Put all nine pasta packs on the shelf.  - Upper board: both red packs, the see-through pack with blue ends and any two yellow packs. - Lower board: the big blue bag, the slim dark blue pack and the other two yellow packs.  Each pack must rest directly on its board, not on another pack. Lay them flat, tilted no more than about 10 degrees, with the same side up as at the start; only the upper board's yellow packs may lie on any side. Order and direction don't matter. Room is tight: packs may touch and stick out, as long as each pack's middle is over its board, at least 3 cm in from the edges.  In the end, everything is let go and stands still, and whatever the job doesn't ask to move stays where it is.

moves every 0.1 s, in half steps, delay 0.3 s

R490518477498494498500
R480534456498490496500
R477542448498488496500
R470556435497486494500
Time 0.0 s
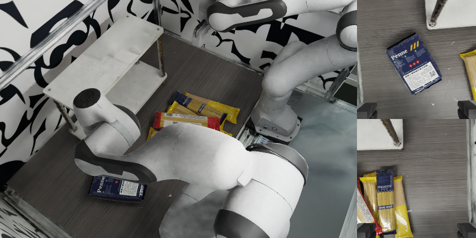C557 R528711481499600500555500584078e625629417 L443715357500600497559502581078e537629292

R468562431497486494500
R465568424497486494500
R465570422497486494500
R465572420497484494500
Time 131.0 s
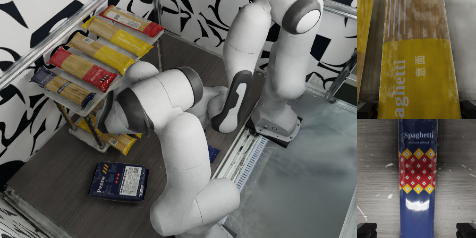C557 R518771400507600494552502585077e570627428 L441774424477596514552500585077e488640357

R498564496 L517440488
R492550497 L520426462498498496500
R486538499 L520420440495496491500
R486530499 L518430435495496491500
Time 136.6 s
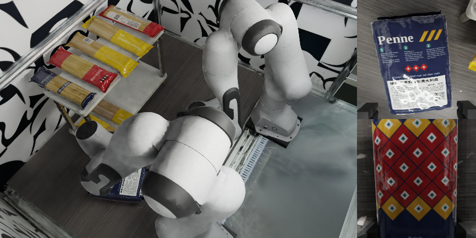C557 R519791399506600496554500584059e549639422 L441753357513599498522499598077e505622309

R504450504 L437514504504496504500
R504438504 L425520503506494505500
R498424518 L410528499506494505500
R495416532502498504490 L402532499506496505500
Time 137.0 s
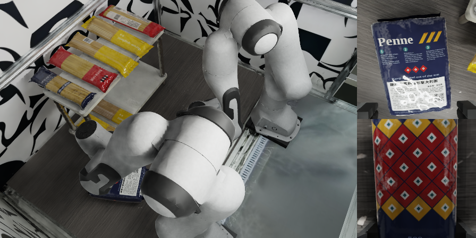C557 R519791399507600496555500584059e550639423 L439753358512599498521499598077e504622309

R496412546504498504490 L394534498505496507500
R500424544504496504490 L414530498504498504500
R501426556504494504490 L414530498503498506500
R502428566504494504490 L410530497505498507500
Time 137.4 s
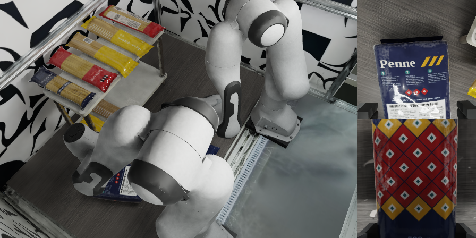C557 R518785400508600495555499583059e555635426 L428755359510599502517496598077e497623316

R498426580504494504490 L400528498507498507500
R499436568504494504490 L416524494505500507500
R499438574504494504490 L420538492503500506500
R501438578502494504490 L428552495501500506500
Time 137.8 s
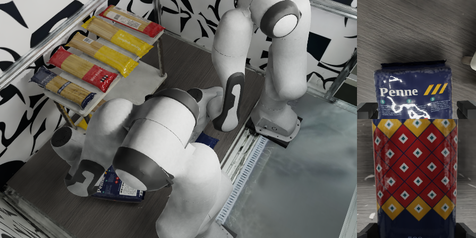C557 R517778406508600496555499583059e563630430 L417758360509599505514494599077e488626323

R500438588502494504490 L428564497503498506500
R499440598500494504490 L446578497
R500444604498494504490 L464588499
R502448603496494504490 L478592498
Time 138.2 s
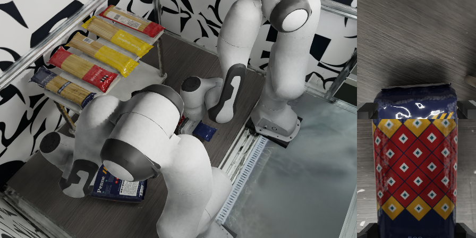C557 R515773416508600497555498584059e570626432 L407763359507599508512491599077e480630329

R505458573498494504490 L488584497
R506466543498496504490 L492574497
R509472515500496504490 L501552494500504504500
R510476503500494504490 L507532493500504504500
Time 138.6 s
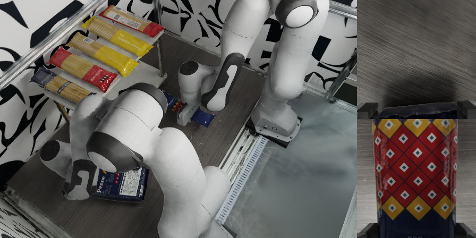C557 R514768431508600497554498584059e576624434 L403775359506599509511490599077e471636335

R508476503500494504490 L519514492500504504500
R508476503500494504490 L529500491499504506500
R506478501 L547494488500504504500
R504480500 L564490484
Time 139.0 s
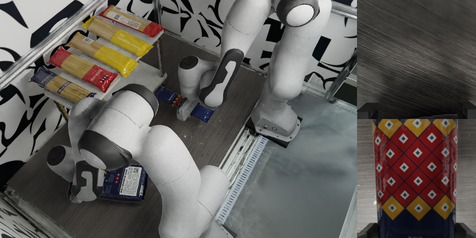C557 R514767434508600496554499584059e578624435 L405784359507599508511491599077e466641339

R500486500 L584486482500506502500
R500494498 L600480481500506500500
L586478482500506500500
R498504498 L586476482500506502500
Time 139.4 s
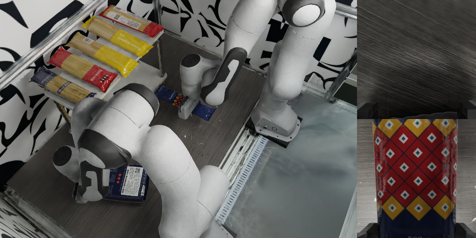C557 R515765434507600496552500585059e582623434 L410786360508599508511491599077e466641339

R498506498 L580474482502506502500
R496506500 L578476481502506502500
R496506500 L560476484500506502500
R496506500 L552476483500506504500
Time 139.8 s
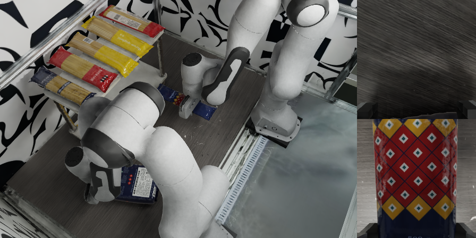C557 R515764434506600497552500586059e584623434 L421786359510599508512491599077e469638338

R496506500 L544476484500506504500
R496506500 L542478486500506504500
R496504500 L540480486502506504500
R494502499 L536480485502504504500
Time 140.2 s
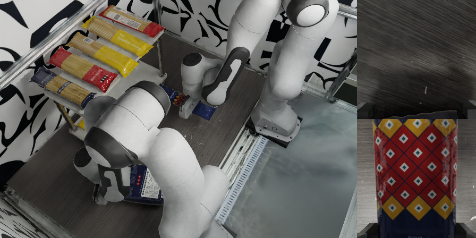C557 R515764434506600497552500586059e584623434 L429786358512599507513491599077e472636338

R492500499 L533480487502504504500
R494500499 L530480485
R496500500 L528480485500504504500
L524482484500504504500
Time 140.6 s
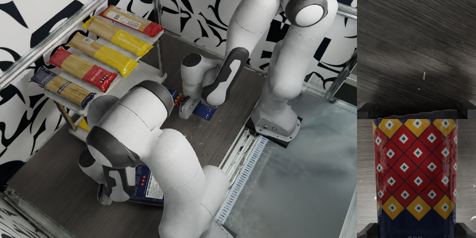C557 R516764434507600496552500586059e583623434 L434786358512599507513491599077e473635337

L519482486500504504500
L515482485500504504500
L511482487501504506500
L509482487501504506500
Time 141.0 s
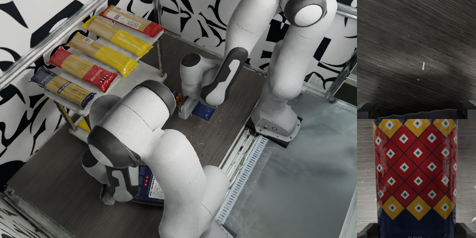C557 R515764434507600496552500586059e583623434 L437786358513599507514491599077e474635337

L509482489501504506500
L509482487
L507482489
L505486490
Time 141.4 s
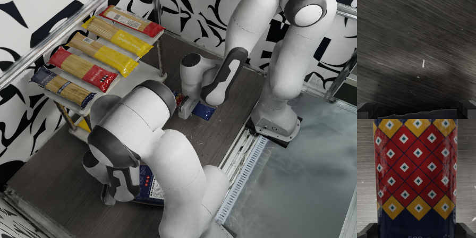C557 R515764434506600496552500586059e583623434 L437786358513599507514491599077e475634337

L503490494
hold
hold
L498504502
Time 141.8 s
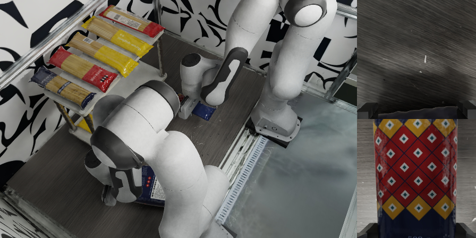C557 R515764434506600496552500586059e583623434 L438783356511599508516491598077e477633335

L498506504
L498506504
L498506504
L498506502
L498506502
L498506502
L498506502
R487502529502502504490 L481504492496490496500
R473504556505502509490 L466502481493480493500
R470504563505502511490 L460500476491476491500
R464508579507500511490 L463496470489472489500
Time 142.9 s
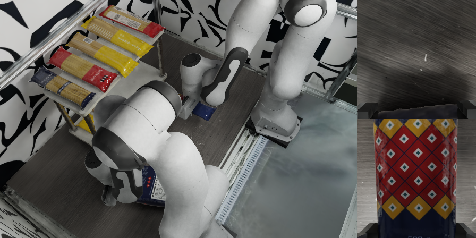C557 R515764434506600496552500585059e582623434 L439783356510599508516491598077e478632334

R458510584509498511490 L469494469489468487500
R451510592509498511490 L475492467489466487500
R459508570507498509490 L484494478491474489500
R448512565507500509490 L488494477489474489500
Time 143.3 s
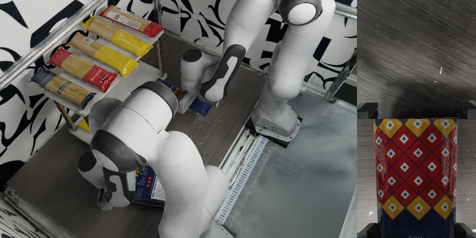C557 R511764442500600499554501584059e581623436 L433783351512599506505493600077e476632334

R438512560509498511490 L491492473489472489500
R425514565511498515490 L489490467487468487500
R415518570511500515490 L494490461487466487500
R411520574511500515490 L500490460487464485500
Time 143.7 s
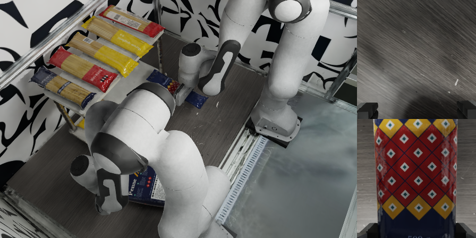C557 R506765453494600503553501585059e576625441 L431782347515599504491497600077e476632333

R409522574511500515490 L506488460487464487500
R429520551509500511490 L506488475489474489500
R429520547509500511490 L513488473489472489500
R425522547509498511490 L521486468487468487500
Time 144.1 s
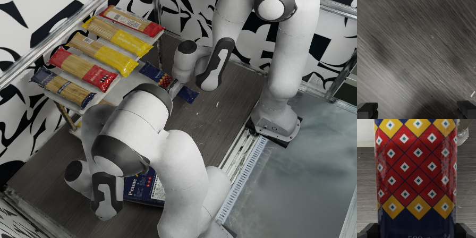C557 R496766462485599508553501585059e569628445 L430782341519598502475503597077e476632332

R430518543509498511490 L523486468487468487500
R431518546507498509490 L530484459485462485500
R437520544507498507490 L537482453485458485500
R438520542508498505490 L551482455484452482500
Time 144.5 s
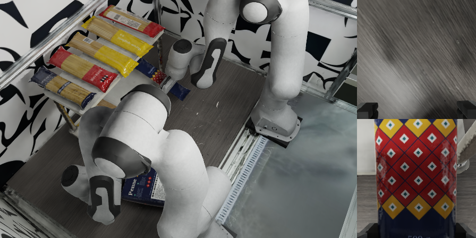C557 R487768469479597512553501585059e561631447 L431782336523597501462508592077e475632331

R438520542508498505490 L562482460484450482500
R451518533506498503490 L573482469484448482500
R466516523 L581482476484448482500
R480514516502498500505 L584482480484448482500
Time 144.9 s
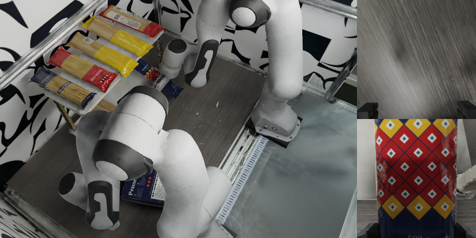C557 R479770474475596514553501585059e555635448 L434782329530596500445518581077e475632330

R489512513 L586482484484446482500
R491510511502500500508 L589484498483446484500
R491508511 L591486515485446485500
R491506511502500500514 L590486529487448485500
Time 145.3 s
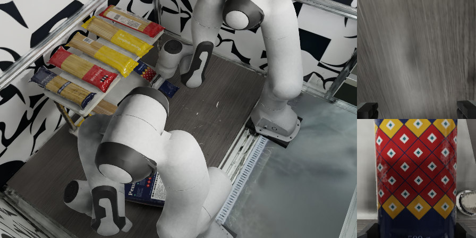C557 R475772476474595515553501585059e551638449 L444783324537593500428529563077e476631328

R491506511 L583488536489454485500
R493506511502500500495 L573488537491460487500
R497510510502500498485 L551488531493472491500
R501512506502500496495 L543488528495476491500
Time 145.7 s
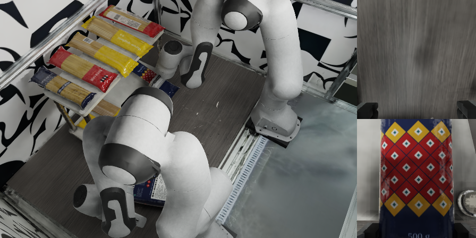C557 R474772476474595515553501585068e550638449 L455783324543590502417538541077e479630327

R501512506 L538486526497478492500
R501512506 L538488526497478492500
R501512506 L538488526497480494500
R501512506 L536488526497482494500
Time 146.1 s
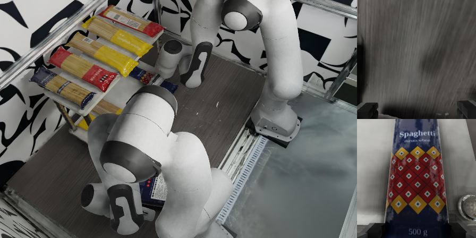C557 R474772477473595516553501585058e550638449 L461783326545589504414543528077e480629328

R501512506 L536488526497484494500
R501512506 L534486523497484494500
R504512504 L530486523499486494500
R504512502 L524486520500490496500
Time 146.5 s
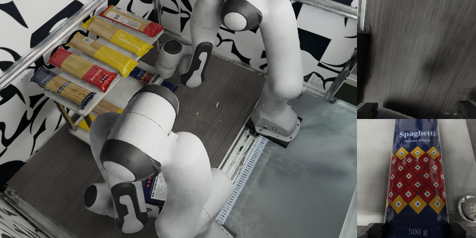C557 R473772477473595516553501585058e550638449 L465784327547588506413545520077e480629329

R504512502 L520486518500492496500
R504512502 L516486518500494496500
R504512502 L516486518500496496500
R504512502 L514486517
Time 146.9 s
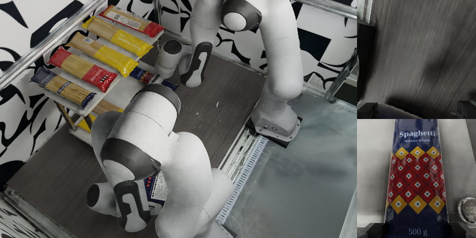C557 R473772477473595516553501585058e549639449 L467784328548588507413546515077e481629329

R504510502 L514486517
R504510502 L513488513
R504512502 L509490507
R504512502 L504494500
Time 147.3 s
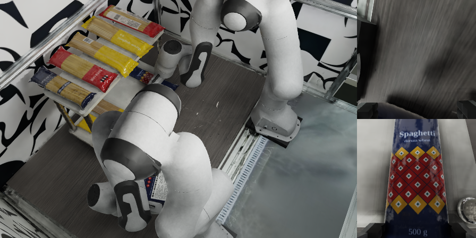C557 R473772477473595516553500585058e549639449 L467783329548587507413547514077e481629329

R504512502 L500496496
R504512502 L498500496
R504512502 L496500496
R504510502 L498502496
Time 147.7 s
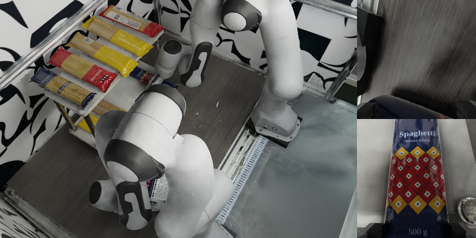C557 R473772477473595516553500585058e549639449 L469782331549587508413548514077e483628327

R504512502
R504512502
R504512502
R504512502500500498514
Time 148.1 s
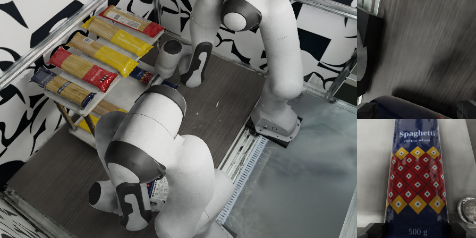C557 R473772477473595516553501585058e549639449 L469782331549587509413548514077e484628327

R504512502500500498514
R504510502498500498509
hold
R498492496
R498488496
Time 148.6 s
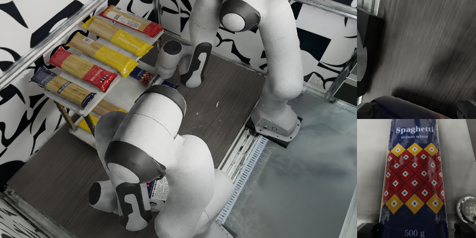C557 R474774478474595517553500585073e549639449 L469782331549587508413548514077e484628327

R507460493
R517432488
R519434490
R538422486500492496506 L500502518
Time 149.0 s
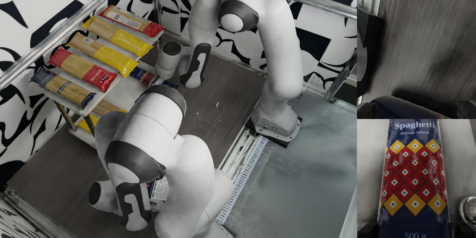C557 R473775478474595516553500585072e548640449 L469782331549587508413548514077e484628327

R554420481499484492506 L503502536500502502500
R568436480497470486505 L502504560503508506500
R578450483496460482500 L501506578505514513500
R584466486494454479500 L499508592508522519500
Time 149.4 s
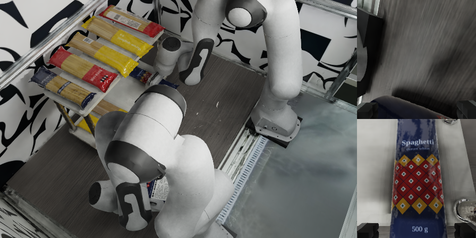C557 R474766476474595515552500586077e556635450 L469782331549587508413548514077e484628328

R584476486494450477500 L496512600510528523500
R565484488496462483500 L497510572508522519500
R563484488495462485500 L497512572510526521500
R563484488496460483500 L497514574512528523500
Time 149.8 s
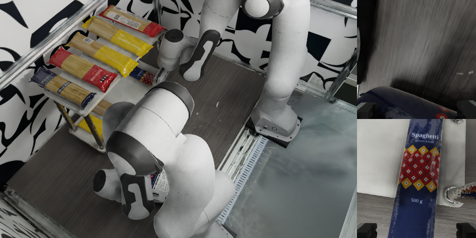C557 R481761475480598509537499593077e564630451 L470782341546589507413544521077e486628331

R568484486496456482500 L502514585514532523500
R569482489496456482500 L511516595514534521500
R559482490495462485500 L512516584510528517500
R559484488495464487500 L518514582509522513500
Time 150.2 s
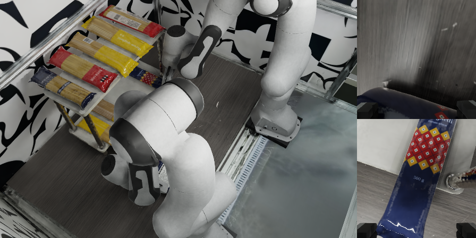C557 R488760474487599503519500598077e569628450 L471782353539592506412535533077e489628335

R560486486495462487500 L522512581509516511500
R558488485495466489500 L523510575509512509500
R558490481495464491500 L529510577507508509500
R560492478493462493500 L534510582507506507500
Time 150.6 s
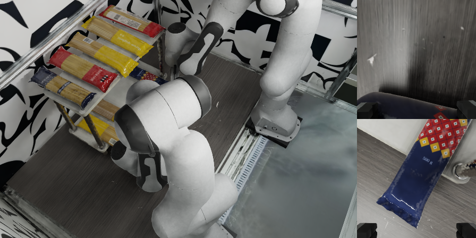C557 R494759473495600499501501600077e573626448 L474783365534594506416528546077e491630340

R559492475493464493500 L533508575505502507500
R559496472490462497500 L537508580506500505500
R562496466490462499500 L538508582506498505500
R557498467490464501500 L535508576506496505500
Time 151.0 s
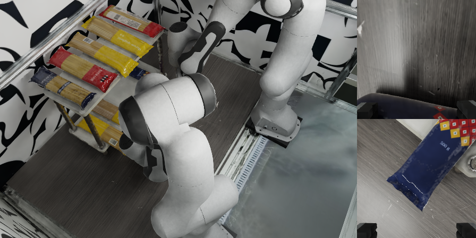C557 R500759471501600495485505599077e576625445 L480784376534594508418525551077e494631344

R558500461490464503500 L539508580505496507500
R559502455489462507500 L540508584505496507500
R555502455489466507500 L537508578504496504500
R557504453489464509469 L538508582506494505500
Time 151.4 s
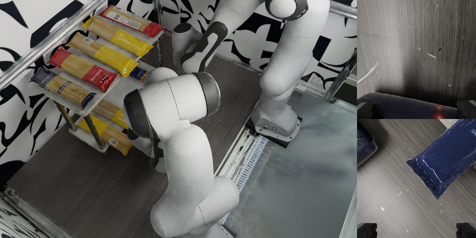C557 R506760467503599490469510594077e578624443 L486784387534593510418524552077e496632348

R557504453489462509469 L540508586506494505500
R552504459491466509482 L537508580506494505500
R557506453489462511500 L516506540504494504468
R563508450487458513507 L494506499501494506468
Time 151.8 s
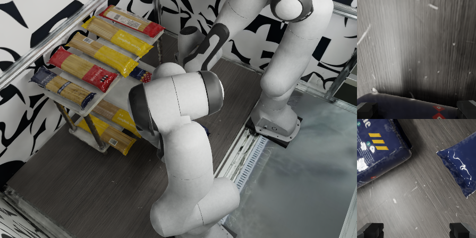C557 R512761461503599484454515587053e580624440 L493784397534593512418523553077e498634352

R563508450487456513500 L501506468499494506481
R560508458489462511500 L513504453499496506500
R552504465491468509500 L525502450501498506508
R543502472491474509500 L526498454501500506500
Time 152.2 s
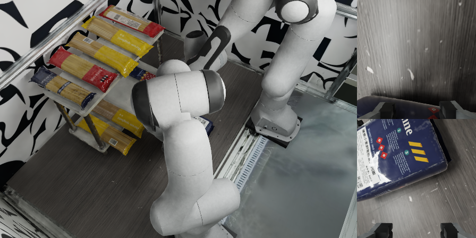C557 R519764453503597477436520574045e583623437 L497785403534593513417523551037e499635355

R539500476491476507500 L515494467503502506500
R536500477493478507500 L504490480503502508500
R534498481493480507500 L495488487503502508500
R532498481493482505500 L491488491503502508500
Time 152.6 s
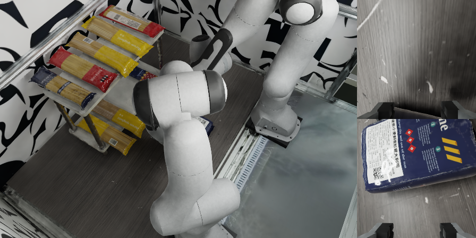C557 R523766449504596473427521565045e584623436 L501786398534593513417524550045e500635355

R532498483493484505500 L493488491503502506500
R530498483493486505500 L493488491503502506500
R530498483493486507500 L495488491504500504500
R525496486495488506500 L495488493
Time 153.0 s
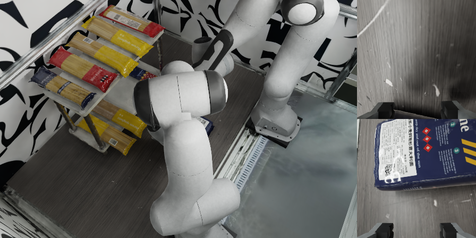C557 R526766446505596471421522558045e584623436 L502786397534593512417524550045e500635355

R523494492497492506500 L496492496
R518494496498494504500 L496496500
R517494496498496504500
R516494498
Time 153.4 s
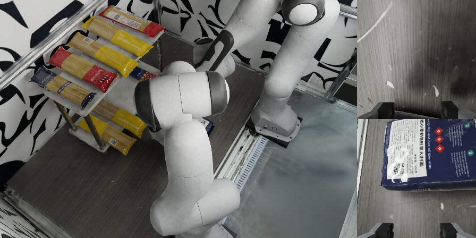C557 R528767444506595469418522553045e585623435 L501785395532594513417521551045e501634353

R516494498
R514494497
R510494497 L502504502
R504496498 L502504502
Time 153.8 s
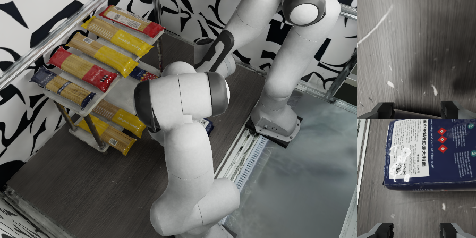C557 R529767444506595469417522552045e585623435 L501784395531594514416520551045e501634352

L502504502
L502504502
L502504502
L502504502
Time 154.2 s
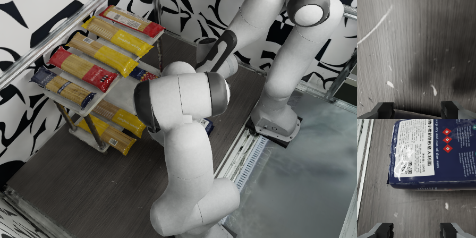C557 R530766444505595468417521551045e588622434 L501784395531594514416520551045e500634352

L502504502
R501516494496502502500 L506506501
R501530488491502505500 L510506501
R504552480489502507500 L514508501
R506570478489502505500 L516510502
R502586482 L514508503
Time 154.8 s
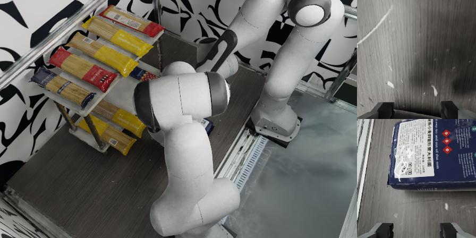C557 R530766443503594467417521551045e587622434 L501784395531594514416521551045e500634352

R493590487 L509506507
R485578492 L503506508
R479570488 L503504512
R475562484 L503502512
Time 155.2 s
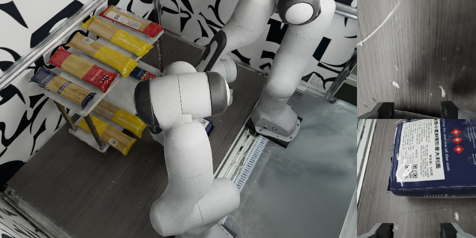C557 R532773440499592462417520551045e579624437 L503785395533594514417522551045e501634353

R478552482 L505502513
R478540478 L508502517
R478530478 L510504519
R481522484 L510506519
